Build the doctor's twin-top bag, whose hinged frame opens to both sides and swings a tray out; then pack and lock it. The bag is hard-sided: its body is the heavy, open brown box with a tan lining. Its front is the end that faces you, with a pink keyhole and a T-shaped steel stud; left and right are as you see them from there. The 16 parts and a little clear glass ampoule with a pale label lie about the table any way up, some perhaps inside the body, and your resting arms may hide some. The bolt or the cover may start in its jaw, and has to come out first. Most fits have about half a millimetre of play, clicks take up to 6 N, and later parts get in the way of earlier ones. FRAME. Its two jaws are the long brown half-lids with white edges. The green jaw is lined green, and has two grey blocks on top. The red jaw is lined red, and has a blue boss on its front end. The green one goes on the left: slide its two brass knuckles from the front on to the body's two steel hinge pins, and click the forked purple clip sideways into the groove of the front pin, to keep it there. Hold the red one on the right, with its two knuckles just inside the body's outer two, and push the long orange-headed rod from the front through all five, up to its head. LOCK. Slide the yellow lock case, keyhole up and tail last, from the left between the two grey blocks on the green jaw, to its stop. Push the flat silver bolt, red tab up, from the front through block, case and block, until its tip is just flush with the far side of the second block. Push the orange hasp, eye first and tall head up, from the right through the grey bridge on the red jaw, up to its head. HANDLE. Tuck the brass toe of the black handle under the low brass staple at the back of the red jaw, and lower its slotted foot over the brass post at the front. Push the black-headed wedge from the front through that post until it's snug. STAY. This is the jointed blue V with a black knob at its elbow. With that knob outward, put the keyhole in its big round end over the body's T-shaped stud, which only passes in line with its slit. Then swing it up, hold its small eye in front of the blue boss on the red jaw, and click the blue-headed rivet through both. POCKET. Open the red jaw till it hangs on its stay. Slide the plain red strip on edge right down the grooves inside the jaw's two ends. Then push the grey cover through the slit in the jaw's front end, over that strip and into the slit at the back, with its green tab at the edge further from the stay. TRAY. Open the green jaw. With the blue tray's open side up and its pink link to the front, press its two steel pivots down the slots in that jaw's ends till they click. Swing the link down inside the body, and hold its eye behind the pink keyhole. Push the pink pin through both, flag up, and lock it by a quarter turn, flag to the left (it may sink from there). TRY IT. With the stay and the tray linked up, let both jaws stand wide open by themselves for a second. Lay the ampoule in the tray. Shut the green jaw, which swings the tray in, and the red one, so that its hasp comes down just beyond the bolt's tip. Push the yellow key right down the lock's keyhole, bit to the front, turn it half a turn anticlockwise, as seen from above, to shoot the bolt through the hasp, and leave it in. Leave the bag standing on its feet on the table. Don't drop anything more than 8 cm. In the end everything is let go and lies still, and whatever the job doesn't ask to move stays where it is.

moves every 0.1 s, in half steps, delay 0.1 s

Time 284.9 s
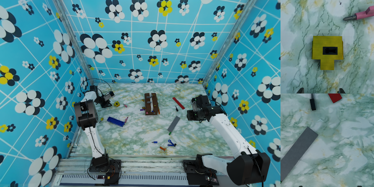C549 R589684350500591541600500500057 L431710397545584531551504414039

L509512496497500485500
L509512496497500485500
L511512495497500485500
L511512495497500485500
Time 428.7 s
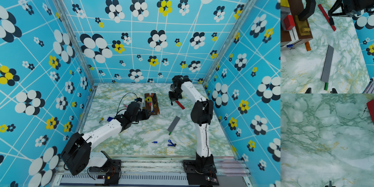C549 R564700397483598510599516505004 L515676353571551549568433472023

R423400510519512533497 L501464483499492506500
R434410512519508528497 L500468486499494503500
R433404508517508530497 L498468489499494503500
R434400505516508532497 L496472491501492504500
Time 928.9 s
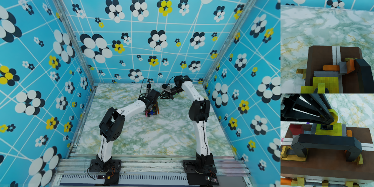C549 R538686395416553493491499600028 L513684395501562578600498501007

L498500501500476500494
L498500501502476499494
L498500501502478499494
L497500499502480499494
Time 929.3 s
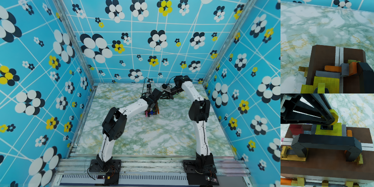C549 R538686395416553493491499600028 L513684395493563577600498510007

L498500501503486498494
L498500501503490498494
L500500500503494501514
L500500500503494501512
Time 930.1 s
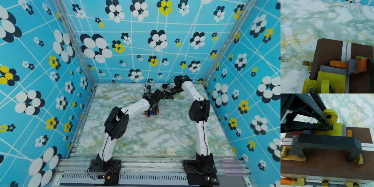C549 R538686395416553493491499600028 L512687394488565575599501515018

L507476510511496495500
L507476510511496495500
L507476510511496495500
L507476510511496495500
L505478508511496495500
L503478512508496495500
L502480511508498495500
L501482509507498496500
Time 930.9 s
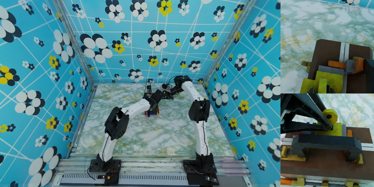C549 R538686395416553493491499600028 L513687394488564576599500516018

L501484509505498497500
L500484507505498497500
L500484507505498497500
L500486507505498497500
L500484507505498497500
L500484507
L500484507
L500484507
L500486507
L500486507
L500486507
L500488507
L499488506
L499488506
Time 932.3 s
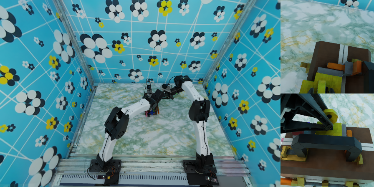C549 R538686395416553493491499600028 L513686394488563576599499517018

L499488506
L499490506
L499488506
L499488506
L499490506
L501480497
L502472489
L504454476
L504436466
L496400479492514505500
L485366495482528509500
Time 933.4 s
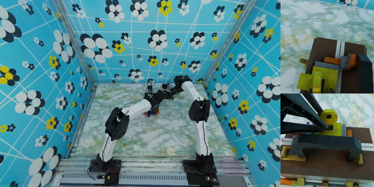C549 R538686395416553493491499600028 L515684391488564576599500516018

L483370507469552515500
L473412506456570524500
L471476495450588530500
L484524487450602530500
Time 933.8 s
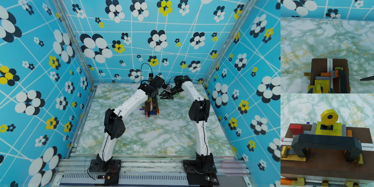C549 R538686395416553493491499600028 L514659396502568574600502496018

L494552476456612524500
L505544475464618514500
L508532476477620501526
L512524478487622492526
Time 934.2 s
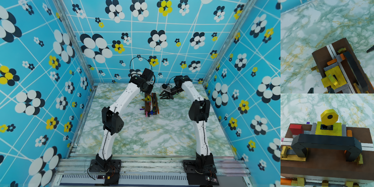C549 R538686395416553493491499600028 L510663397523582553587508451024

L510534475492622481514
L511544473495620474500
L511554473502606470500
L510552472507592464500
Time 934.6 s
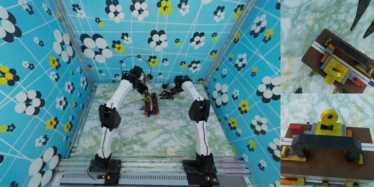C549 R538686395416553493491499600028 L507668398548582530552501414044

L513542472511572466500
L517526482516556466500
L522508490516538470500
L528502491513526477500
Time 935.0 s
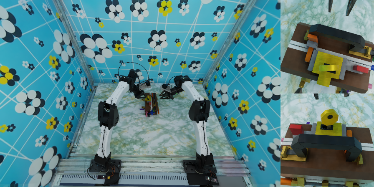C549 R538686395416553493491499600028 L507680395563577513524497403044

L526490495511518481500
L523484495508512483500
L519482492505510485500
L514484488501510487500
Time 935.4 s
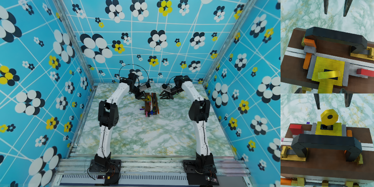C549 R538686395416553493491499600028 L509683396566574513518501402044

L513482487501508487500
L512482485500508486500
L512482485498508487500
L512480485498508487500
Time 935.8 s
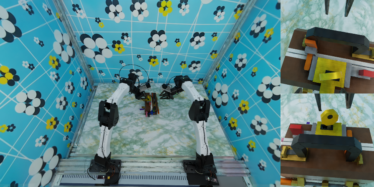C549 R538686395416553493491499600028 L509683397567574513518501402044

L512476485500508488500
L512476485500508488500
L510478486500508488500
L510476486500508488500
L510478486500508488500
L512478485500508488500
L512476485500508488500
L510478486500508488500
L510478486500508488500
L510476486500508488500
L512476485500508488500
L512476485500508488500
L510478486500508488500
L510478486500508488500
L512476485500508488500
L512476485500508488500
L510478486500508488500
L510476486500508488500
L512478485500508488500
L520470480500496481500
L527464472499482477500
L530464473499484477500
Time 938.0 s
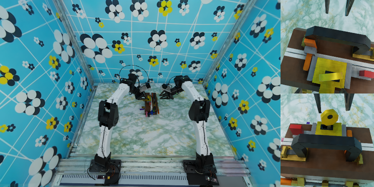C549 R538686395416553493491499600028 L509685396567573513520499402044

L532448491508490480500
L527450511512494485500
L515472509508496490500
L511482502506498494500
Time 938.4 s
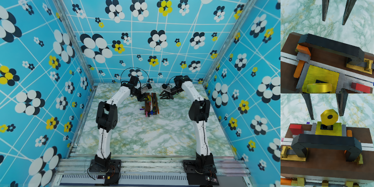C549 R538686395416553493491499600028 L512684395569570518527498404044

L512488500504500495500
L512496500502500496500
L511498498501500497500
L511502498
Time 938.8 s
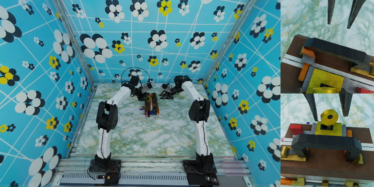C549 R538686395416553493491499600028 L513684396568570521529500404044

L509504496499500498500
L509504496
L508502495
L508502495499504496500
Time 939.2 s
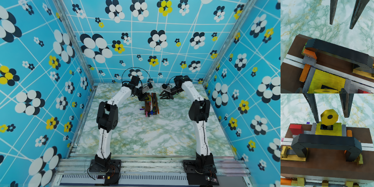C549 R538686395416553493491499600028 L513684396567571522531501405044

L508500495498504494500
L508500495498504494500
L507502493498504494500
L507500493498504494500
L507502493498504494500
L507502493497504495500
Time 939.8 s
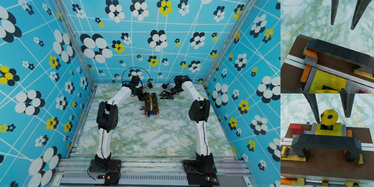C549 R538686395416553493491499600028 L513684396567571523531502405044

L506502491497504495500
L506502491497504495500
L506502491497504495500
L508502490497504495500
L506502491497504495500
L506502491497504495500
L506502491497504495500
L506502491497504495500
L506502491497504495500
L506502491497504495500
L507500493498504494500
L505498497
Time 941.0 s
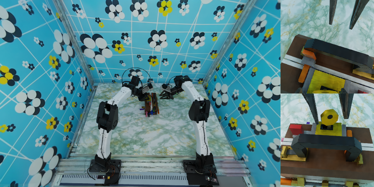C549 R538686395416553493491499600028 L514685396567571522530501405044

L503498498
L503494501
L500496500
L500496500
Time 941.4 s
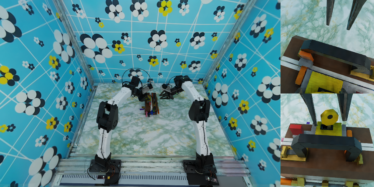C549 R538686395416553493491499600028 L514685395569570521529500404044

L500496500
L500494500
L500494500
L500494500501500502500
L502492499502498503500
L502492499502498503494
L500492500502498503494
L498492501502498503488
L495492503502498503488
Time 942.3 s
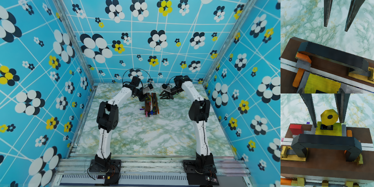C549 R538686395416553493491499600028 L515685395569570520529499404037

L495492503502498503488
L495492503502498503488
L495492503502498503488
L495492503502498503488
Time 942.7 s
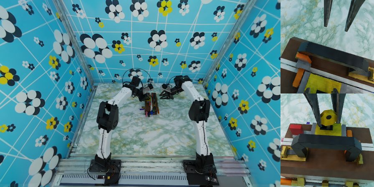C549 R538686395416553493491499600028 L515685395569570520529499404026

L495494503502498503494
L495494503502498503494
L497492502501498502494
L497494502501498502504
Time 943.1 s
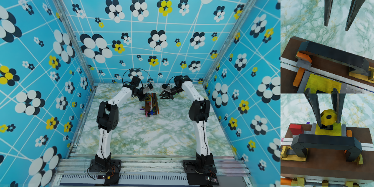C549 R538686395416553493491499600028 L515685395568570520529500404026

L497494502
L497494502
L497492502
L497494502
L497494502
L497494502
L497494502
L497494502
L497494502
L498494501
L498494501
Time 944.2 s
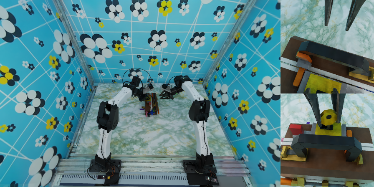C549 R538686395416553493491499600028 L515685395568571521529500404026

L500494500
L500494500
L500494500
L500494500
L500494500
L500494500
L500494500
L501496502
L501496502
L501496502
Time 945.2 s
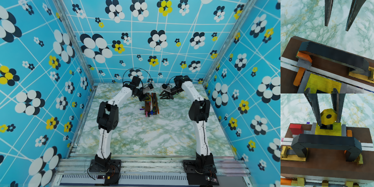C549 R538686395416553493491499600028 L515685395567571521530500404026

L501496502
hold
L501498502502496499500
L499502503500492500500
L499502503500484500500
L498502504500476500500
L495498503503464501500
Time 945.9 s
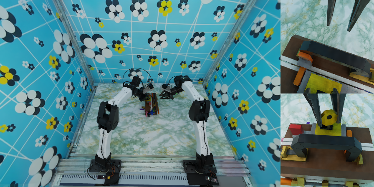C549 R538686395416553493491499600028 L515685395567571522533498406026

L493498504503452501500
L493498504503444501500
L493498507500440500500
L493498507499440498500
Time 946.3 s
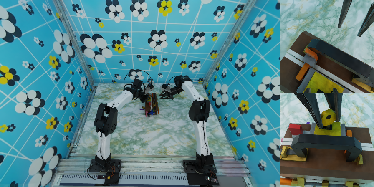C549 R538686395416553493491499600028 L515685395558572538555500416026

L492498505499440498500
L492498505501438497500
L492498505501438497500
L491498504501438497500
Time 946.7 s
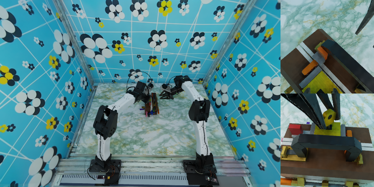C549 R538686395416553493491499600028 L515685395547572551574500432026

L491498504502438496500
L489498502502438496500
L489498502502438496500
L489500502502438496500
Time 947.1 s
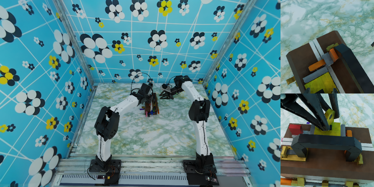C549 R538686395416553493491499600028 L514685395531572562590499455026

L491500501501438497500
L494502502499440498500
L493502500500442500500
L493500500502450499500
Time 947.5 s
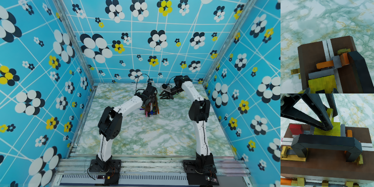C549 R538686395416553493491499600028 L514685395514573567598498482026

L493500500503458501500
L494500499503466501500
L496500498504474502500
L496500498504482502500
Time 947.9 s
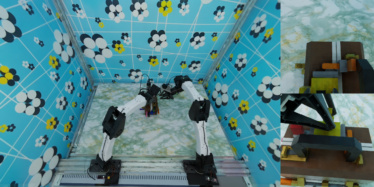C549 R538686395416553493491499600028 L513685395501573568600497501026

L497500499505488504500
L497500499503492505500
L499500498503494505500
L499500498503496505500
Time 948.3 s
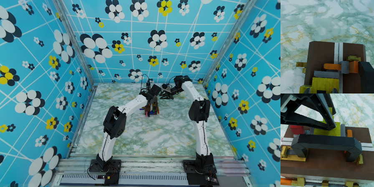C549 R538686395416553493491499600028 L513685395499573568600496505026

L499500498504496507500
L500500500502498503500
L500500500500500500500
L500500500500500500514
L500500500500500500510
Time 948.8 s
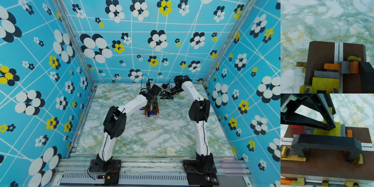C549 R538686395416553493491499600028 L513685395499573568600496506027

L501500502500500500506
hold
hold
L499504498
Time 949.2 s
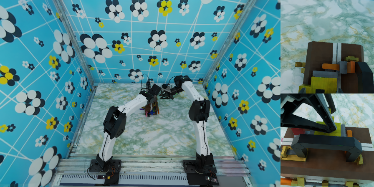C549 R538686395416553493491499600028 L514684395500573568600495505036

L499506498
L497506499
L497506499
L497506499
L499506498
L499506498
L497506499
L497506499
L497506499
L499506498
L497506499
L497506499
L497506499
L499506498
L499506498
L497506499
L496504501
L496506501
L497504499
L497504499
L497506499
L497504499
L497504499
L497506499
L497506499
L497504499
L497504499
L497506499
L497498492
L497490485
L496468476
L497448471
L494414480496514505500
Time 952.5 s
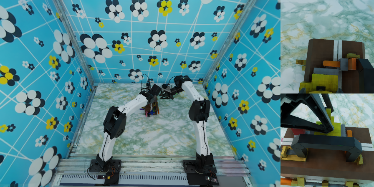C549 R538686395416553493491499600028 L514684393499575566600497505036

L491384497491528508500
L489400502482552512500
L485448503470572520500
L481518493462588530500
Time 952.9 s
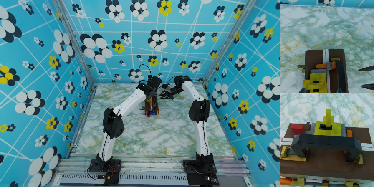C549 R538686395416553493491499600028 L515663395510574567599495491036

L491558487459600529500
L500566478471608521500
L507550478484610508500
L508534480495612496494
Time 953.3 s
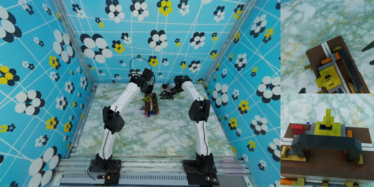C549 R538686395416553493491499600028 L511665396526584548588501452036

L511522483501612487494
L510518486507612478491
L510526486507612474494
L510536486510598472500
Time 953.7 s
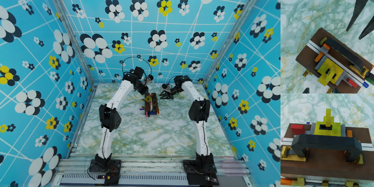C549 R538686395416553493491499600028 L509668396549582530554498416026

L511540483514586470500
L511542476510566472500
L513540484511550473500
L514536493508532480500
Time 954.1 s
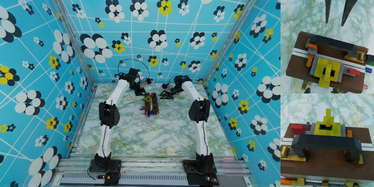C549 R538686395416553493491499600028 L508674395564576512521498402025

L512530497506520484500
L511516502507512486500
L508510502505508489500
L506498501505506489500
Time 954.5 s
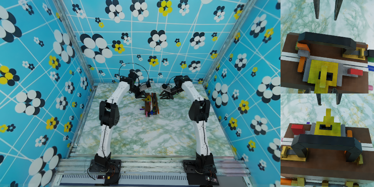C549 R538686395416553493491499600028 L509681394568573507512498401025

L506488501505506489500
L503488498503506491500
L502488496501506490500
L501488494501504490500
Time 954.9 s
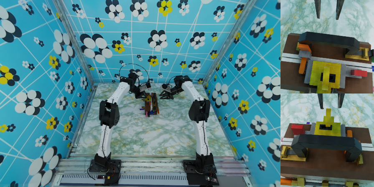C549 R538686395416553493491499600028 L510682395568573508511500401025

L501488494501504490500
L501488494499504491500
L501484494502504492500
L502482496502504492500
